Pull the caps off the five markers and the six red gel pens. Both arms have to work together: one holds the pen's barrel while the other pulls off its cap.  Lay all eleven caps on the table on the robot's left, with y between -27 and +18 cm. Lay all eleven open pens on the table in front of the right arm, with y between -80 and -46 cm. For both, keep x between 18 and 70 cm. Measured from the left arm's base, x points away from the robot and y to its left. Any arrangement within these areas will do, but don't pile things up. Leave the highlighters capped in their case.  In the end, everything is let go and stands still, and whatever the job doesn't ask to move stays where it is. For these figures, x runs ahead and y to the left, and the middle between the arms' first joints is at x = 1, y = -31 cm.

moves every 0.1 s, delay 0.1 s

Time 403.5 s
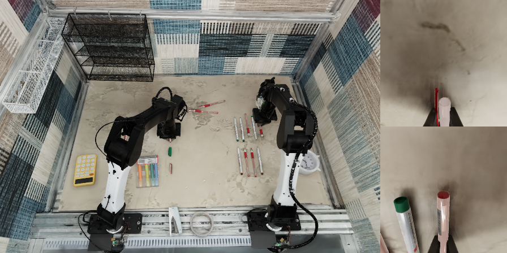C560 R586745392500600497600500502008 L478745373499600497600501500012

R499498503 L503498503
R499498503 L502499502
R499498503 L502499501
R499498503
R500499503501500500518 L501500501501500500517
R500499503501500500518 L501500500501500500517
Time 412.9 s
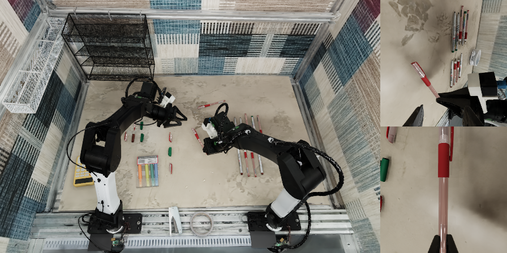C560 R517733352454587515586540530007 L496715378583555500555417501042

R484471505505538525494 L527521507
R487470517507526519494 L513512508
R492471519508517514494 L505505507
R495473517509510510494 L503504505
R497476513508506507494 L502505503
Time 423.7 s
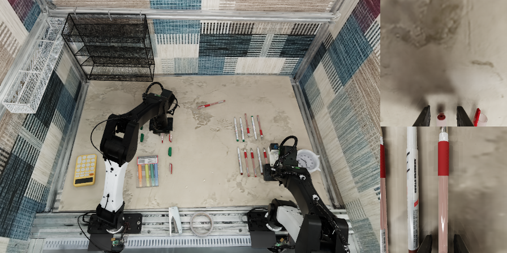C560 R587744333499593537600500501023 L470745379499600499600501500028

R500425503 L501459500
R500408503 L500446501
R496419497497500501500 L506446507503501499500
R492437491493500502500 L511454509
R468464501487500508507 L523474518505511500500
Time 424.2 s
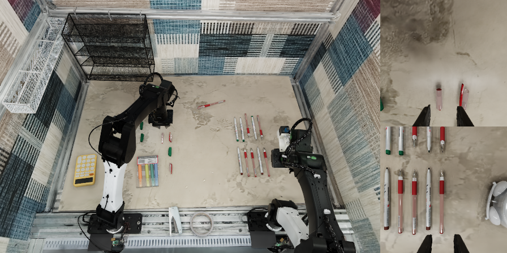C560 R587713339500589546600499501023 L471730383501600503600499500028

R446479516484500513507 L533494525509520501500
R430492530482500518509 L540518530514532501500
R427497537482504521506 L542528537519539500500
R425498540484505524508 L543526547525544495500
R422493542486504526505 L546522554528546491500
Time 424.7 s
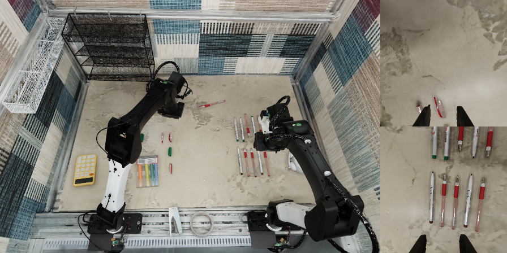C560 R566708349485596525599514506036 L485724392509598519595497470028

R419493544487501527505 L550521557529548485500
R418493545487499528500 L554520556528550481500
R425492540487497529500 L549519549526550477500
R432491533487496529500 L543515544524550475500
R449491522489496524500 L535505534520543476500
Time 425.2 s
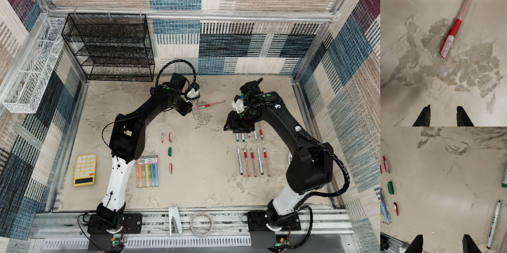C560 R539709366458590507590543501041 L501732408542585530564495423028

R460490513491496520500 L530496526517536478500
R473491504494496514500 L523493512512525484500
R481492500496497510500 L518495504508516489500
R487494498497498506500 L512501500504510493500
R490496498497499504500 L509504501503506495500
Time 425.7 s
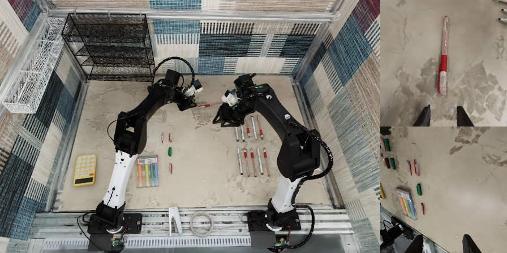C560 R530708372442582500582558500041 L508732416567571524536497407028

R491496499498499503500 L507505502502504496500
R491496499498499503500 L506506503502503497500
R492498499498499503500 L504508502501503498500
R495500499 L502508501
R498501499 L501504501
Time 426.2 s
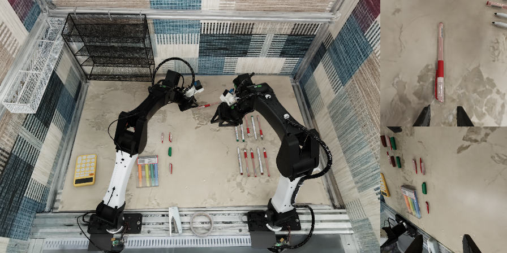C560 R527707371440580498580560500041 L509733416570568522532498405028

L500498502
L500494503
L499495502
L499498501
hold
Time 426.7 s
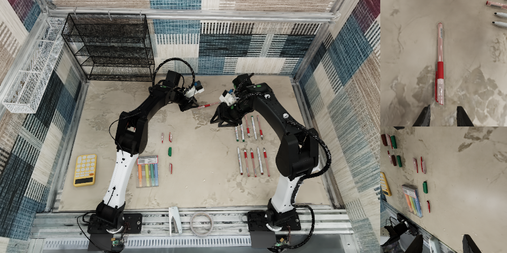C560 R527707371439579497579561499041 L510733416571568522531498405028

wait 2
L501507501
L504513503499498500500
L508523505
L512532507
L512531506
L511526505
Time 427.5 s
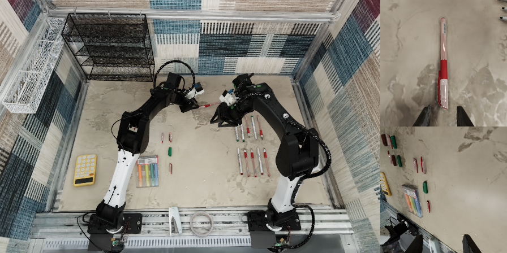C560 R527707371439579497579561499041 L511739418571567522531498405028

L510515503
L510508503
L509504503
L507506503
L506507502
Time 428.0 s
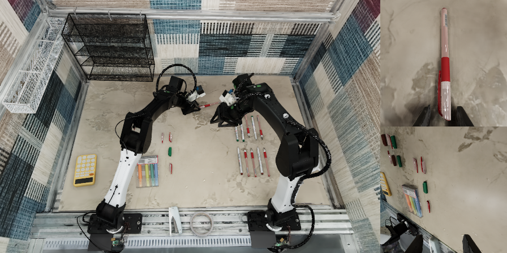C560 R527707371439579497579561499041 L513744419571567522531497405028

L505507500
L504507499500498502500
L504506499
L504506499
L503507498
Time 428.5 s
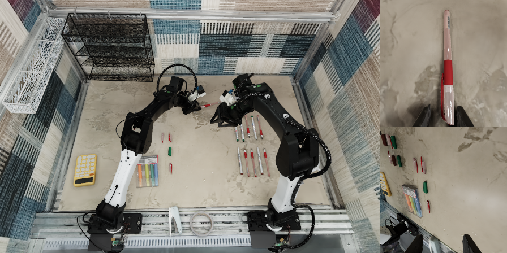C560 R527707371439579497579561499041 L513744419571567523532499405028

L501506498
L499506498
L498506499
L498505499
L498504498
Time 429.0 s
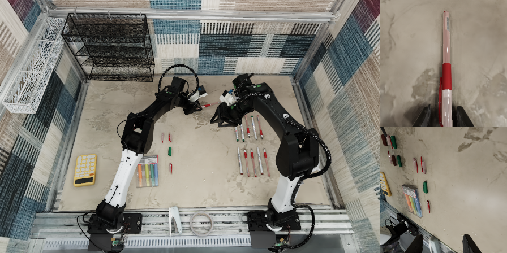C560 R527707371439579497579561499041 L515744419570567524533500406028

L498504498
L498503498498500501473
L498502498498500501473
L498502497498500501489
L498502497498500501489
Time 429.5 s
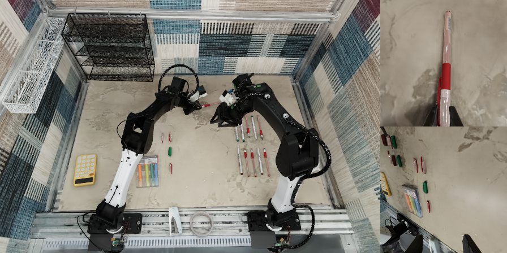C560 R527707371439579497579561499041 L515744420570567524533500406013

L499485499500500499489
L500468501503500498490
L501445503507500496490
L502421504510500494490
L502409499510499494490
L502402494510499494490
L501419472502491492490
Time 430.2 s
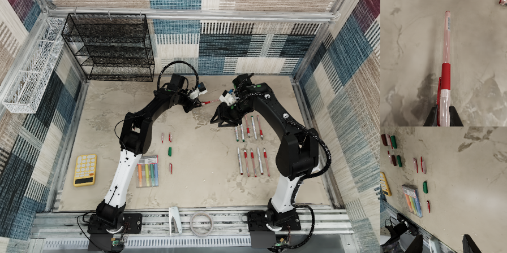C560 R527707371439579497579561499041 L514735419571566526534501406013

L501443452493483491490
L502466438484474488490
L506471443483467484490
L506470451485462479490
L504467457487458475490
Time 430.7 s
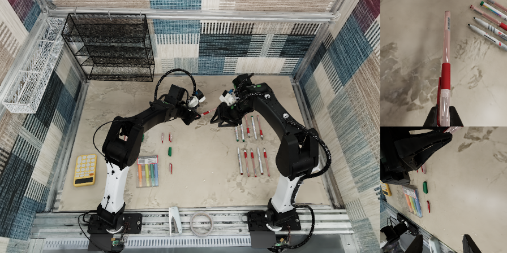C560 R527707371439579497579561499041 L512731393566570527556479420013

L503464461489456471490
L504463463491456468490
R493507503 L505463464494456464490
R486514506 L506464465496455462490
R474526510 L506463473499455460490
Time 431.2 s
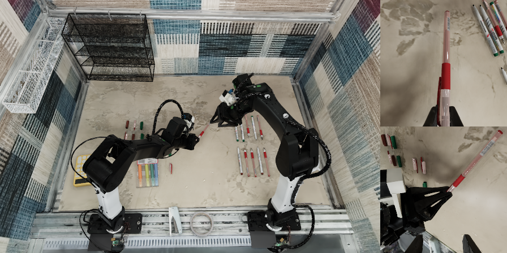C560 R526707372439579498579561500041 L509735365562566543579450464013

R466538514 L505460481501455458490
R470537514 L504456497505460461490
R478531512498503499500 L502454506507466465490
R490517509499503499500 L502453516509476473490
R496509506500503500500 L501460516509484481490
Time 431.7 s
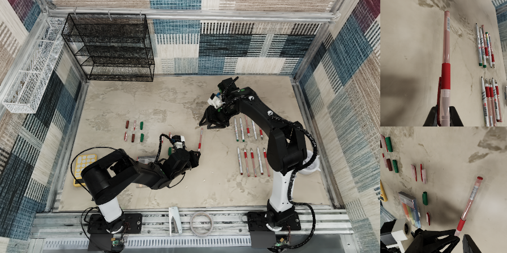C560 R516717375440580496580560501041 L511735352557551565567426500013

R498507504 L500468514507490488490
R499507503 L501475510506494492490
R499507501 L502479506505497494490
R500508500 L503479505505498494490
R500508499 L503481504505499495490
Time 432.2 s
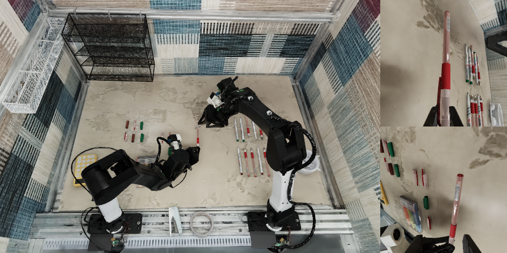C560 R515717376439579499579561501041 L510731355554544572559420505013

R500508499 L503484503504500496490
R500506499 L503488502503500497490
R500504499 L502493501
L501498501
hold
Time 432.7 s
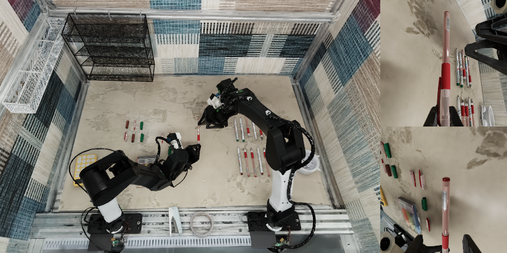C560 R515719376440580498580560499041 L511727356555539574556417502013

hold
hold
R496508499
R492517499
R487524499
R483526502
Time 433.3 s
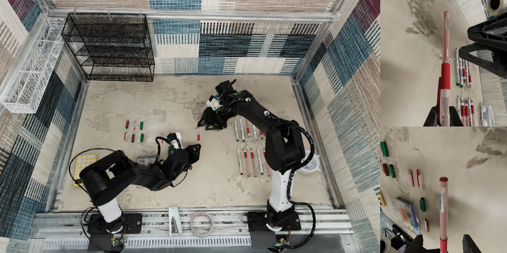C560 R514722375440580497580560499041 L511727356555539574556417502013

R483521504
R485515505
R490506505
R494501505
R497500504
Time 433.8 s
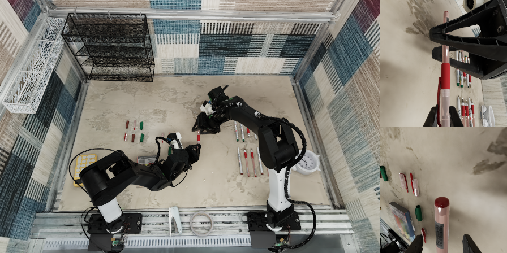C560 R509730375440580497580560500041 L511727356555539574556417502013

R499500503
R499501503500501500460
R499500502500500500460
R499500502500500500481
R499499501500500500494
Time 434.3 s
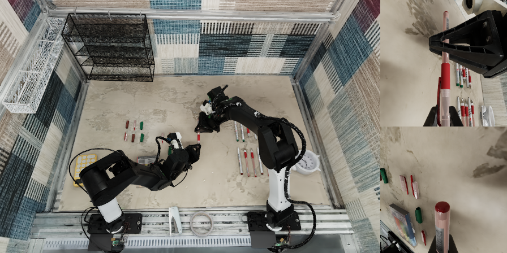C560 R508730375440580498580560499007 L511727356555539574556417502013

R499498501500500500494
R499498501500500500494
R499498501
R499498501
R500497502
R501496502
R501496505502501501494 L500499497499501500490
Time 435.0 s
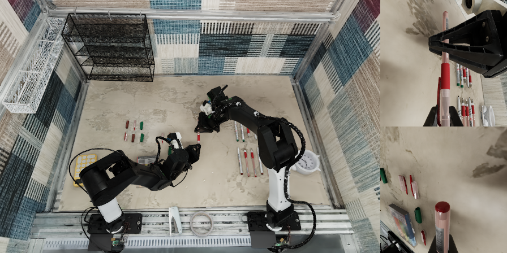C560 R508730375441580497580559499007 L511727356554539574556417502013

R501496507503502501494 L501500493498502500490
R501496516506505501494 L501500486496506500490
R500496524509507501494 L501501478494509500490
R501496535511508501494 L502501468493510500490
R501496546513508501494 L504502459493511499490
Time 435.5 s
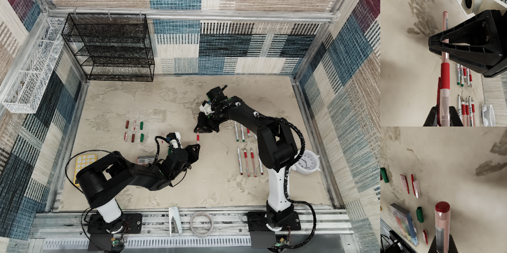C560 R507730374440580496580560498007 L509726355554540574557418503013

R503496556514508500494 L508503454494511499490
R503497556512506500494 L509502455495509498490
R509498540507502498494 L498505466496503504490
R517499529503500495494 L485512473496498510490
R546502516500499488494 L461515487498495520490
